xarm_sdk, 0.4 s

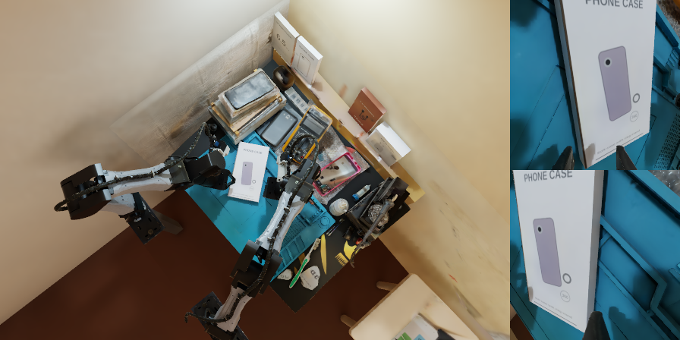R 383 16 55, -16 46 -87, 64 -63 -45, 0. L 294 116 59, 46 -28 -84, 48 -72 50, 35. Camera 205 -138 1392, 13 16 -98, 78 -62 0
right.set_servo_cartesian([383.1, 16.1, 54.6, -152.8, -11.1, 39.7])
right.set_gripper_position(0)
left.set_servo_cartesian([294.1, 115.5, 58.5, 149.2, -11.3, 40.3])
left.set_gripper_position(321)

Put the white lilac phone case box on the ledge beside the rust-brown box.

right.set_servo_cartesian([379.4, 16.7, 20.4, -152.8, -11.6, 39.7])
left.set_servo_cartesian([296.8, 110.6, 31.2, 148.2, -11.5, 40.4])
left.set_gripper_position(322)
